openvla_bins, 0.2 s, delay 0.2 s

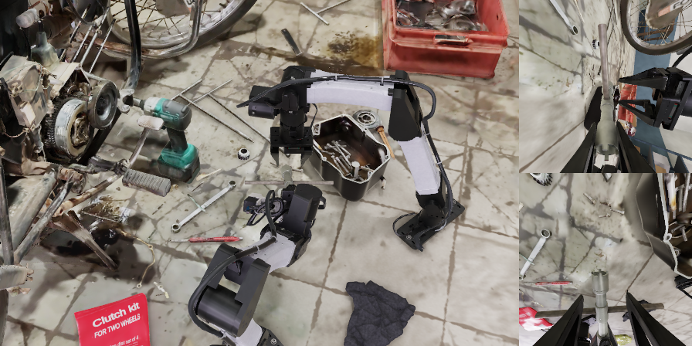R 76 -29 1464, 1 68 74, 100 -2 1, 54. L 77 48 1399, -2 -44 90, 8 -90 -44, 24. Camera 1261, 0 -65 -76

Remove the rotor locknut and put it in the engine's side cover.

145 98 114 130 94 158 155 123 125 109 131 126 120 0
